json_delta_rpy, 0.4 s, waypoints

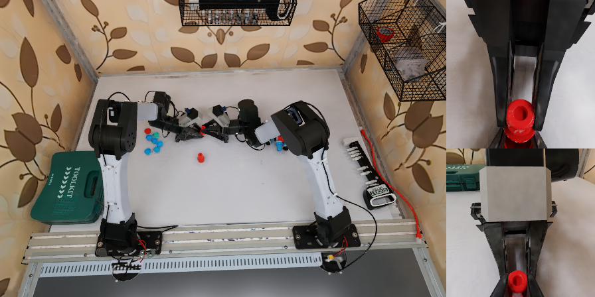R 400 71 45, 11 98 -19, 99 -11 0, 17. L 403 90 13, -3 -87 -49, -100 3 1, 25. Camera -174 10 831, 52 -1 -85, -3 -100 -1

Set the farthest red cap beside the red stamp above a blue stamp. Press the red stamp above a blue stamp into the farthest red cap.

{"right": {"position": {"x": 1.1, "y": 0.2, "z": -1.7}, "rotation": {"roll": 0.3, "pitch": 0.6, "yaw": 0.0}, "grip": 0.03}, "left": {"position": {"x": -0.6, "y": -0.3, "z": -0.1}, "rotation": {"roll": -0.4, "pitch": -0.5, "yaw": 0.1}, "grip": 0.36}}
